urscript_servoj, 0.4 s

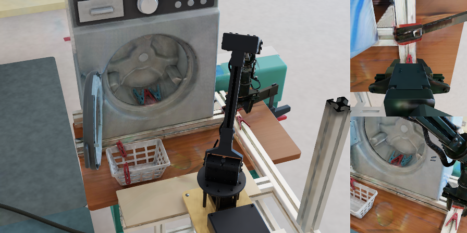R joints -31 29 10 2 50 -31, 311 -181 82, 1 1 -100, -2 -100 -1, 31. Camera -645 296 915, 74 -22 -63, -29 -96 0
servoj([-0.5346, 0.5102, 0.1706, 0.0289, 0.8664, -0.5377])
rq_move(94)

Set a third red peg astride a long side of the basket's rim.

servoj([-0.5380, 0.5122, 0.1668, 0.0149, 0.8742, -0.5274])
rq_move(90)
